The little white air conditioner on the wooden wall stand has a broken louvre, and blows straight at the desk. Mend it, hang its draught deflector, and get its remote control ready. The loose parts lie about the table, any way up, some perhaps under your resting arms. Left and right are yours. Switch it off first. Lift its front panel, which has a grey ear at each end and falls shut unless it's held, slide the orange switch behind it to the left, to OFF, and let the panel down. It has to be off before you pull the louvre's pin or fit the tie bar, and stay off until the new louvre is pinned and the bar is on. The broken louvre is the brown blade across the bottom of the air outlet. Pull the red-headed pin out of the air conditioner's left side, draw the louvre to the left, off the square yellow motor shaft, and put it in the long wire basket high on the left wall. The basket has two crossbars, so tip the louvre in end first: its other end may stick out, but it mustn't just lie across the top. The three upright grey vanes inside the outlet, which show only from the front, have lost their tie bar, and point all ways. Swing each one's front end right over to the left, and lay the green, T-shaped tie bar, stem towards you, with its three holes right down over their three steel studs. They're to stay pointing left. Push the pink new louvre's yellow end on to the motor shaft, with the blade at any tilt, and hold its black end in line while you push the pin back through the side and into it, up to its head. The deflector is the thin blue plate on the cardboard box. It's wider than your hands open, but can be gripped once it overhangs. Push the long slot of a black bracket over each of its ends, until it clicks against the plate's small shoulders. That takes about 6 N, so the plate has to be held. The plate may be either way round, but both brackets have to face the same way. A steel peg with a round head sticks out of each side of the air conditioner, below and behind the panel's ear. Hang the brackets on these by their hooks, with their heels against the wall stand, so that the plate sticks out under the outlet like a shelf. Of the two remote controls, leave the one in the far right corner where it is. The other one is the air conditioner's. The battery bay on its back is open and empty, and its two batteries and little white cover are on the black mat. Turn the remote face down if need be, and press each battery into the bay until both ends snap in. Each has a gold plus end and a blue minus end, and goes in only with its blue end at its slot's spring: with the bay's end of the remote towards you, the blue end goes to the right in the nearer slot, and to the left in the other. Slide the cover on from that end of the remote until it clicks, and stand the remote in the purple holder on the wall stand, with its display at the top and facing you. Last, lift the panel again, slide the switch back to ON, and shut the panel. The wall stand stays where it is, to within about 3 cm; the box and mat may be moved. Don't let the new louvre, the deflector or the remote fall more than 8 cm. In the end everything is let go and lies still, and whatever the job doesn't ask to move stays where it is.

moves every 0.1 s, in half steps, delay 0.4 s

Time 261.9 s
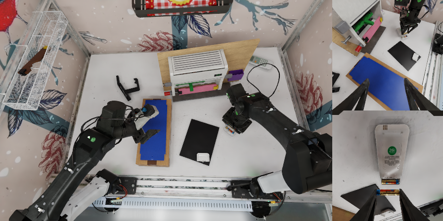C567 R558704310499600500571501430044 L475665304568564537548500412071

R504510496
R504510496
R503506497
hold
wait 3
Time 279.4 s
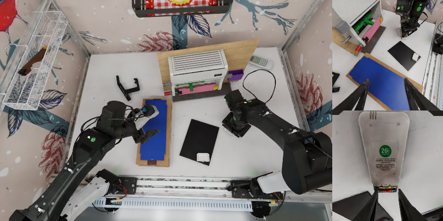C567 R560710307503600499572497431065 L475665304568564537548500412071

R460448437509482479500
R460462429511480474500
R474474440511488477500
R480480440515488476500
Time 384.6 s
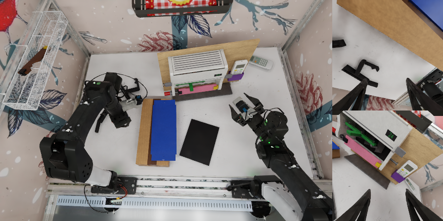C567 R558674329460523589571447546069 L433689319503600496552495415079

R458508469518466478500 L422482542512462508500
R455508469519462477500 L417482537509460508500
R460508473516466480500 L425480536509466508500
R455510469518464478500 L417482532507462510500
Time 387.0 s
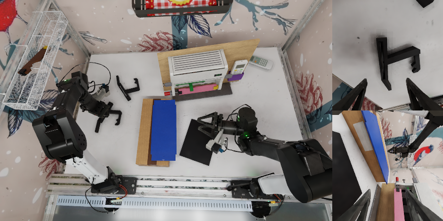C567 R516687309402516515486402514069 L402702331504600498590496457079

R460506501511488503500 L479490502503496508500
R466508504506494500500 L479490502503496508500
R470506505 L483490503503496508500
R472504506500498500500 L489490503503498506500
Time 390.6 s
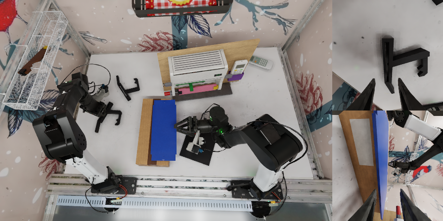C567 R493692307401514500486401498047 L400706332500600500591500458046

R483502509 L508542488494500497500
R489502509 L507544487493500496500
R492504506 L507544487493500496500
R493508504 L505536489494500497500
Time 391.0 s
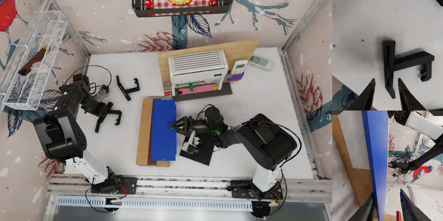C567 R489692307401514501486401498047 L400707333499600503591502459046

R494512503494500497500 L504528490
R496512502494500497500 L503524489494500497500
R496510502 L503522489494500497500
R494508500 L505522489494500497500
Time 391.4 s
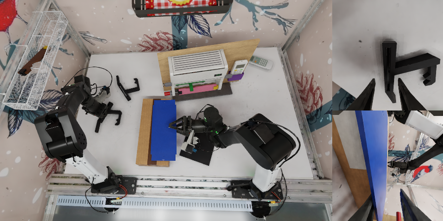C567 R488692308401514501486401498047 L400710333499600503591502459046

R496508502 L505522489493500499500
R496508502 L505522489493500499500
R494508500 L504522487494500497500
R494508500 L505522489494500497500
R494508500 L505522489494500497500
R494508500 L507522487494500497500
R494508500 L505522486494500497500
R496508502 L505522486491500497500
R497506503 L505522486491500497500
R497504503 L505522486491500497500
R497504503 L505522486493500496500
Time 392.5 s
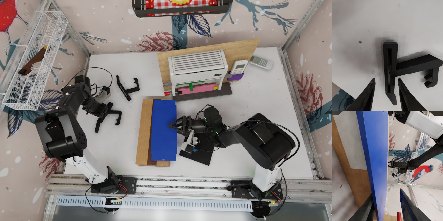C567 R488692307401514501486401499047 L399710334499600504591502459046

R497504503 L505522486493500496500
R497504503 L505522486493500496500
R497504503 L507522487491500497500
R497504503 L507522487493500499500
R497504503 L505520486493500499500
L504518487494500497500
L505516489494500497500
L505516489
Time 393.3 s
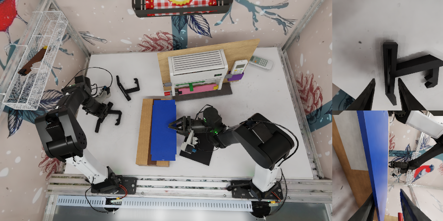C567 R488693308401514501486401500047 L400711334499600503591502459046

L504516490
L503516489
L503516489
L504516490
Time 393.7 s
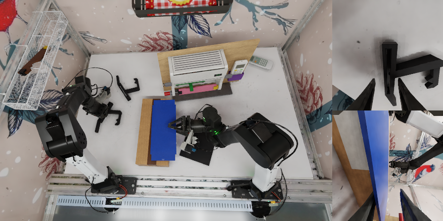C567 R488693308401515501485401501047 L400711333499600503591502459046

L505516489
L505516489
L504516490
L505522486493500499500
L507526481491500497500
L507526481491500497500
L507524484491500497500
L504520487493500499500
L504516490
L504512493496500499500
L503510494
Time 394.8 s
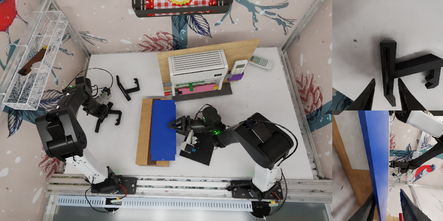C567 R488693308401515501485401501047 L400712333500600502591501459046

L503508497499500499500
L503508497
L503508497
L501508496
L501508496
L501508496
L501508496
L503508494
L503508494
L503508494
L501506496
L501506496
L501506496
L501506496
L501506496
L501506496
L501504496
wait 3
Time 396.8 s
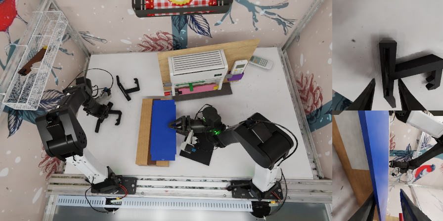C567 R488693308401515501485401501047 L400712332500600501591501459046

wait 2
R501500499500500500460 L500500500500500500460
R501500499500500500460 L500500500500500500460
R500498500500500500474 L500500500500500500474
L500500500500500500481
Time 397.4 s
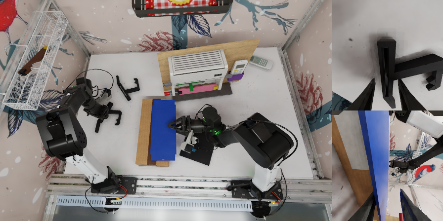C567 R488693308401515501485401501047 L400713332500600501591500459046

L500500500500500500481
L500500500500500500481
hold
hold
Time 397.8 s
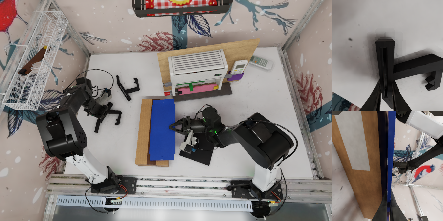C567 R487693308401514501486401500004 L400713332500600501591500459019

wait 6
R507490484
R509476467496500496497
R522454463491504497497
R527436465487506499497
R538422475484508502497
R545414482483510503497
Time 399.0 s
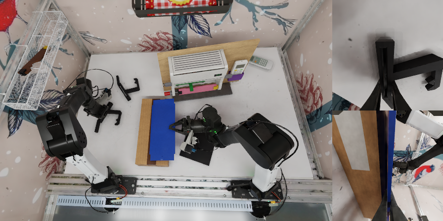C567 R489692305401517501483401502004 L400713332500600501591500459020

R549420483479508502497
R558430483475510501497
R559438476469510501497
R557448469467508499497
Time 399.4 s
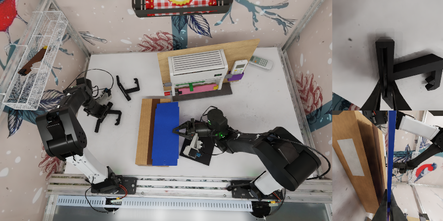C567 R493682300402518502482402510004 L400713332500600501591500459020

R557450463463510501497
R560452460460512501497
R550464465465508502497
R549460463463510504497
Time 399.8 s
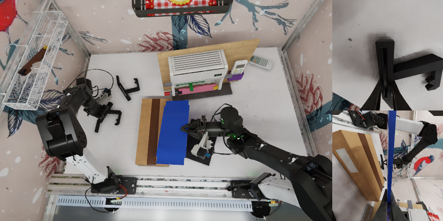C567 R503671298402519508483404524004 L400713332500600501591500459020

R547458465459510505497
R536460471468508505497
R536452468468510508497
R537448467465512508497
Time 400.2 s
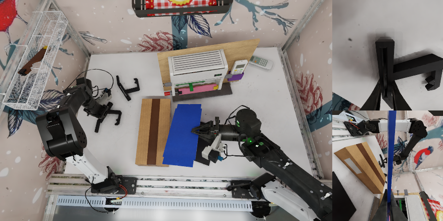C567 R512664293403521513486410541004 L400713332500600501591500459020

R543440464461516509497 L503470503503502500490
R540432461462518511497 L504440504
R526448470471510511497 L503436506506504500490
R523456470468512511497 L518420501514508500490
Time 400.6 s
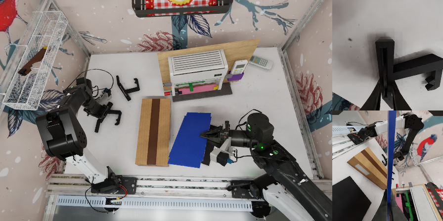C567 R520662288405525517490421560004 L400713332500600501591500459020

R528458471463514509497 L537412491521514498490
R532446467464520512497 L559406487531522496490
R530438468464522512497 L573410487538530492490
R518452475475514512497 L558438494530524492490
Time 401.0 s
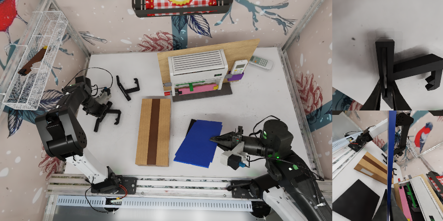C567 R527656282406527523500435576004 L401707332500600502591501458020

R518458478472516512497 L558444500534526491490
R519458480469520512497 L562444504538528492490
R515454484480516512497 L555450503532524492490
R515448484480518512497 L562436507539526491490
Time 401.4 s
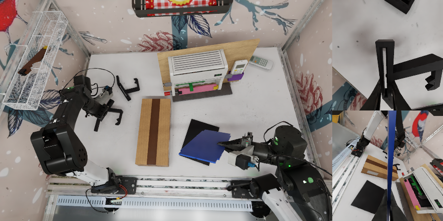C567 R531651278408528528511449585004 L409697328502599514586505449020

R518452484475520512497 L567434511545528490490
R514456491482516510497 L555450506535524492490
R514452488480520512497 L561442508539528491490
R512452487478520512497 L565436512544530492490
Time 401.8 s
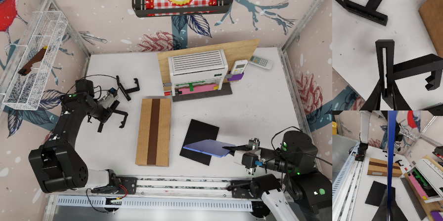C567 R534649274410531532520465591004 L416692327507597525581510442020

R517446488472526515497 L579432504548536490490
R518442492471530516497 L586422502552538489490
R520446497468532516497 L585418506555538486490
R518448498467532518497 L586418508553540484490
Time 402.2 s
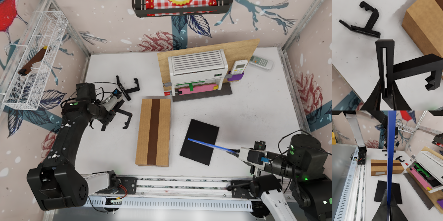C567 R537646272413534536531482593004 L424687324513592536574516434020

R516450504468530516497 L581422508551538485490
R513456510472526515497 L574424509546534486490
R510462512476522513497 L562430510542530488490
R507468515488516510497 L546440513535522489490
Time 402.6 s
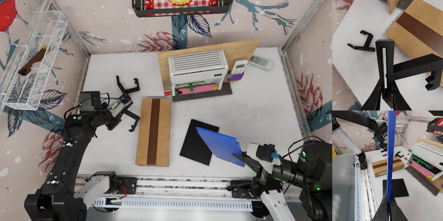C567 R540640269418536544549504587004 L438679321526582551561528426020

R505468515495512509497 L538444512532520489490
R503466517497510509497 L537446510531518491490
R503462520499510507497 L538446509531518491490
R503462520502508507497 L536446509528518491490
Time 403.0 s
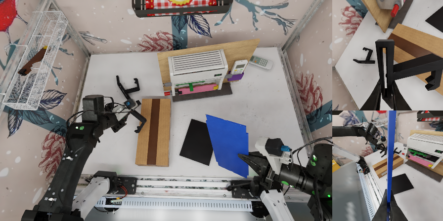C567 R542637269421539547557519580004 L445674320535575557554534423020

R503464520503508506497 L531448511528516491490
R502464518506506506497 L531448511527516492490
R499464516506504506497 L533448509528516491490
R500462517507504504497 L531446508528514491490
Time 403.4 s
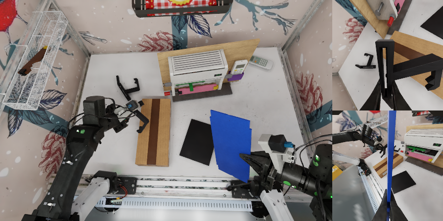C567 R543636269423541548561527575004 L448672320539571559550537422020

R499466518509502503497 L526450508525512491490
R499466518511500503497 L521454509524510492490
R498470517511500503497 L517458511521508492490
R496468516514498502497 L516460510520508494490
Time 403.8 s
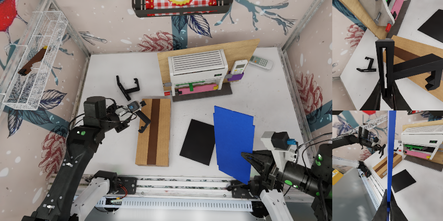C567 R544636269425542551564532570004 L451670319543568560547540421020

R496468516517498502497 L516460510520508494490
R496466518517498502497 L514460511520508494490
R496466518518498501497 L516460510520508494490
R496466518518496501497 L516460510520508494490
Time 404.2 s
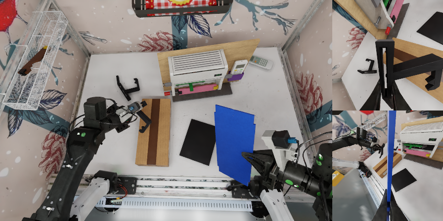C567 R544636269425543550565534568004 L451670319543567560547541421020

R496464518520496502497 L514460511520508494490
R498464520520498502497 L514460511520508494490
R493462516520494502497 L514460511520508494490
R489462512520490502497 L514460511520508494490
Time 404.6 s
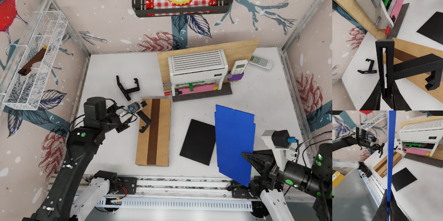C567 R544636269425544549565535568004 L451670319543567560547541421020

R490462513520492502497 L514460511520506494490
R493462516520494502497 L513462510517506494490
R495462520521496504497 L512468508515506495490
R496462521521496504497 L512470508514504494490
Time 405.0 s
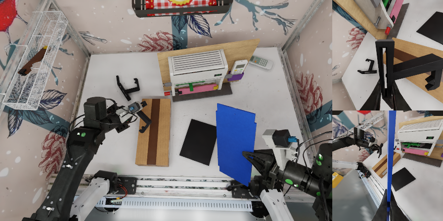C567 R544636269426544551566534567004 L451669319544566561546541421020

R495462517521496504497 L510470507513504495490
R492462514520492502497 L510470507513504495490
R489462512520490502497 L510472507513504495490
R490462513520492502497 L510470507513504495490
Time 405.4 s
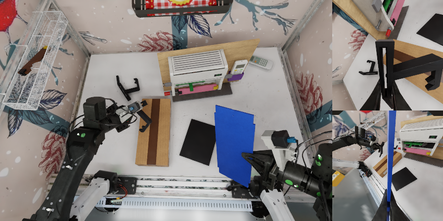C567 R544636269426544551566534567004 L452668320545565561546542422020

R493462516520494502497 L510470507513504495490
R495462520520496502497 L510470507513504495490
R496462521523498502497 L510470507513504495490
R495462520523496502497 L510470507513504495490
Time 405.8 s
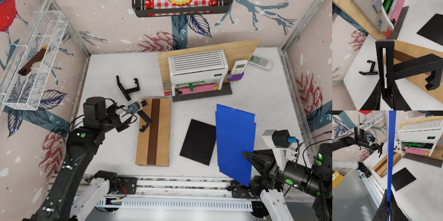C567 R544636269425544550565535567004 L452668320545565561546542422020

R496462521523496502497 L509472508513504495490
R496462521523496502497 L507478507511502497490
R496462518523496502497 L503484506507502498490
R492462514520492502497 L502490504
